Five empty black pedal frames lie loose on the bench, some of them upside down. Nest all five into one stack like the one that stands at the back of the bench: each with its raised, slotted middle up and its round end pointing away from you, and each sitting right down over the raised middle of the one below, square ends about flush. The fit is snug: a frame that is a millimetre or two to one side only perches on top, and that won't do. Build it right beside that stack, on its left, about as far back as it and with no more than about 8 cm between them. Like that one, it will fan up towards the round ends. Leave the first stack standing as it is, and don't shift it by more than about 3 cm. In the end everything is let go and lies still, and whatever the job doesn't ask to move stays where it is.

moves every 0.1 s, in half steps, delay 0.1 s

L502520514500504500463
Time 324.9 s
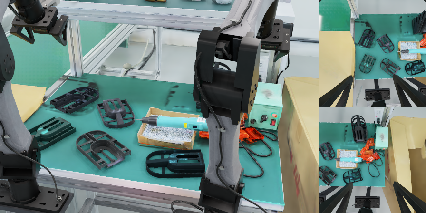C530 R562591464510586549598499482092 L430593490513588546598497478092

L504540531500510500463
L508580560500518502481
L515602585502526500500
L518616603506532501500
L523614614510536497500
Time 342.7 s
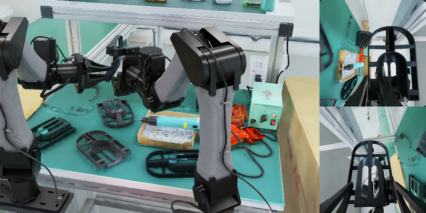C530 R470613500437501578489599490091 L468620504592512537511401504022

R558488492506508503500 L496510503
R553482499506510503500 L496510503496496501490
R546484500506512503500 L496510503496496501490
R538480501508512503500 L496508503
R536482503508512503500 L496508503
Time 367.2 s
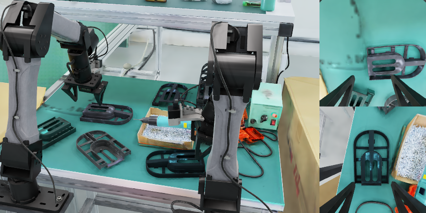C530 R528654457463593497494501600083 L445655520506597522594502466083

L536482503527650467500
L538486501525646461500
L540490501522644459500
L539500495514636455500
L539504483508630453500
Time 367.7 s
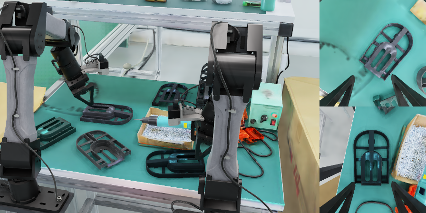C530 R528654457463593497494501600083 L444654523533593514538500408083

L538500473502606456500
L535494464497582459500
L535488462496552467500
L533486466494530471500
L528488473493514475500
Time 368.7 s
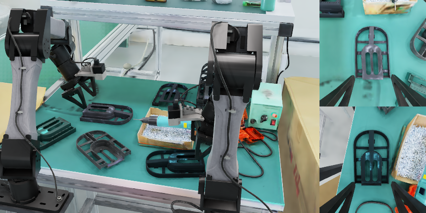C530 R528654457463593497494501600083 L447655521550586489479500402083

L513498494495498489500
L508498497497498494500
L504500497
hold
hold
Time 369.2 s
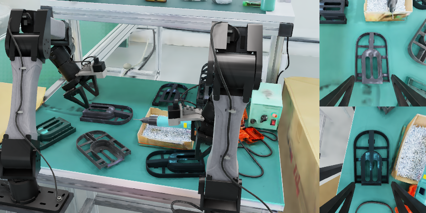C530 R528654457463593497494501600083 L449654520555583488480499402083

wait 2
L502514498
L506526499
L510538497
L512546500502502502500
L511544506
L513538510
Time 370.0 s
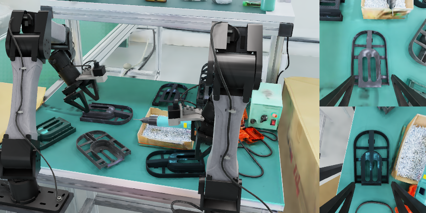C530 R528654457463593497494501600083 L449658519555583486480497402084

L513530510506500501500
L513524508
L511518508
L509514507
L509512507
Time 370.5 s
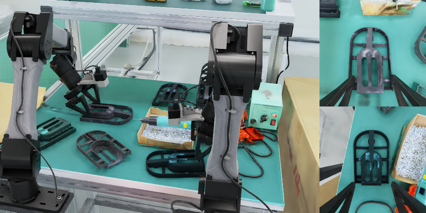C530 R528654457463593497494501600083 L450662519555583487480498402084

L509510505
L510510503
L510510503
L508508503
L503504504
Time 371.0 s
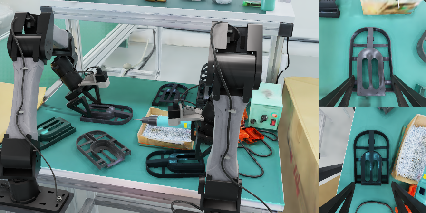C530 R528654457463593497494501600083 L451663520555583487480499402084

hold
hold
hold
hold
hold
L498500498500502500462
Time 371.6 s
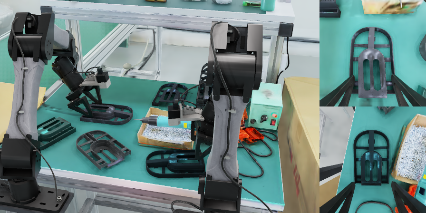C530 R528654457463593497494501600083 L451663520555583488480499402084

L498500498500502500462
L498500498500500500480
L498500500500500500488
L500500500500500500488
L500500500500502500488
L500472500
L500446500
L519416507500480498490
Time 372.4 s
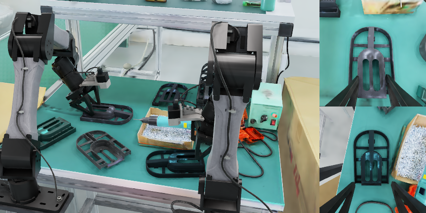C530 R528654457463593497494501600083 L451663520555583488480499402058

L540392517501460496490
L561398526503440492490
L576408534508430489490
L581430541508424485490
L579444555508418483490
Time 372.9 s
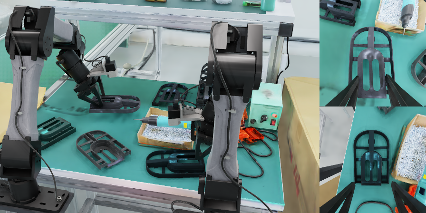C530 R528654457463593497494501600083 L459654519556583498505494400058

L578446565512416483490
L575438575516414484490
L574430582522410487490
L573426588524404485490
L575422591524398485490
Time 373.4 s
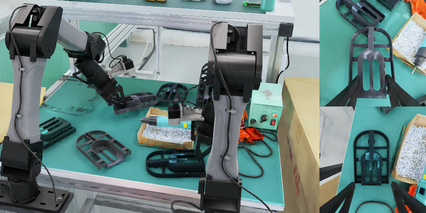C530 R528654457463593497494501600083 L474656521554582518548487414058

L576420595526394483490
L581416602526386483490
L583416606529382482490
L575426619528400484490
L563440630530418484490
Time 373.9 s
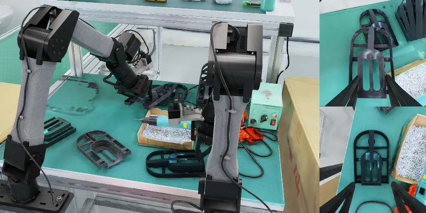C530 R528654457463593497494501600083 L493654527537582543586487451058

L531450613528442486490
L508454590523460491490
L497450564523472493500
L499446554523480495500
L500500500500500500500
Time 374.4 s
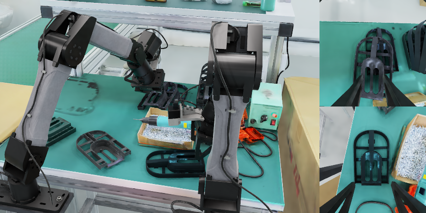C530 R528654457463593497494501600083 L500654537528580554595486472046

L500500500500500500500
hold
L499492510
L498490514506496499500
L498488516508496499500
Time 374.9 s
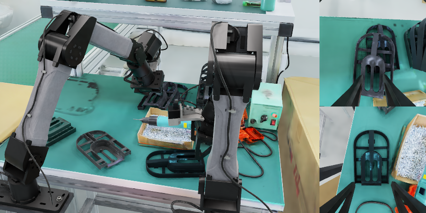C530 R528654457463593497494501600083 L500655536527581551595486473046

L500488516508496499500
L500488514508498499534
L502488514508498499534
L502490512506498499518
L501492510506498499500
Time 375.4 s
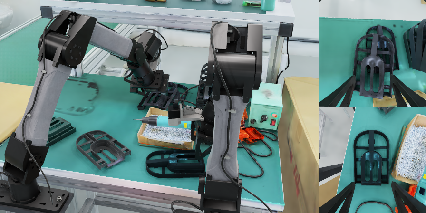C530 R528654457463593497494501600083 L500655536528581552595485472079

L499492508
L499494506
L495498495506504497500
L492500485511508491500
L489496476514512488500
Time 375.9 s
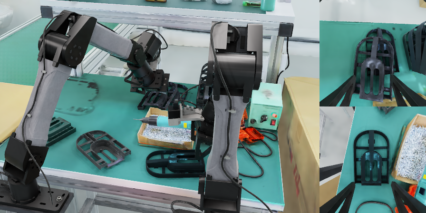C530 R528654457463593497494501600083 L500657537528579554595485472079

L494468481521516481500
L500456488519516482500
L507454495516516484500
L512452502512514487500
L512452502509512491500
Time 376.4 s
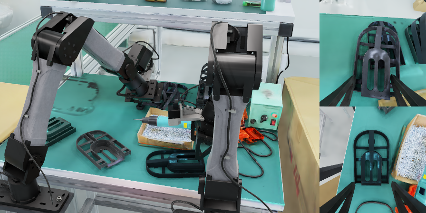C530 R528654457463593497494501600083 L497661533534575558593483468080

L512452500507510491500
L510454499507508491500
L510454499507508491500
L510458501507506493500
L508468503505504495500
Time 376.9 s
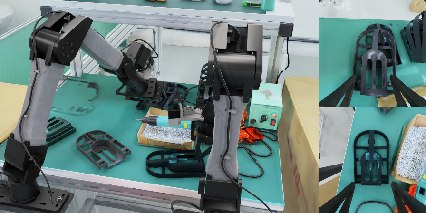C530 R528654457463593497494501600083 L498657533537573558592482465080

L504486501
hold
hold
hold
L500510500498502502500
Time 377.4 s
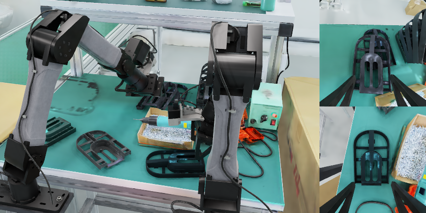C530 R528654457463593497494501600083 L498654533539571559591480463080

L500518500497504504500
L502526500497506504500
L502532500495506505500
L504536499495506505500
L504542501493506505500
L504544501493504505500
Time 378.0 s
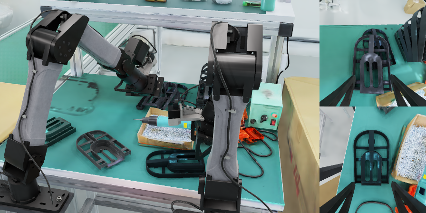C530 R528654457463593497494501600083 L499654533541571558590481460080

L502544500493504505500
L502540502493502505500
L502536502496502503500
L502536502496500503500
L504536503494500503500
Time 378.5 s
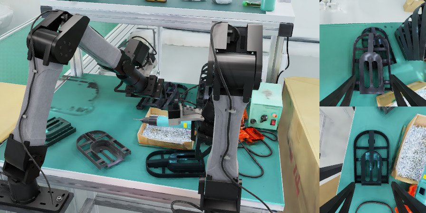C530 R528654457463593497494501600083 L499656533541572556589482458080

L502530502496500503500
L504512503
L503496504
L504498503
hold
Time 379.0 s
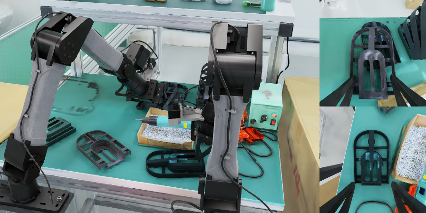C530 R528654457463593497494501600083 L499660533540573555589482459080

hold
hold
hold
L500502500500500500466
L498502500500500500466
L500500500500500500482
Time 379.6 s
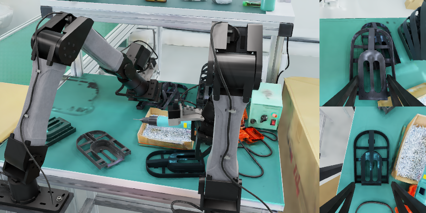C530 R528654457463593497494501600083 L499660533540573555589482459058

L500500500500500500488
L500500500500500500488
L498500500500500500488
L500492500
L500484500
L501466504500498500490
L501448506500496502490
L507438525504474503490
L507436541507454505490
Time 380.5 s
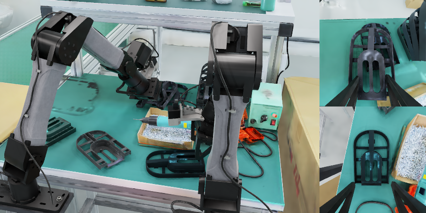C530 R528654457463593497494501600083 L499658534539574554590482460058

L503450541507448505490
L498478528505454505490
L483508510499466508490
L473518503495474507490
L477508503497482506490
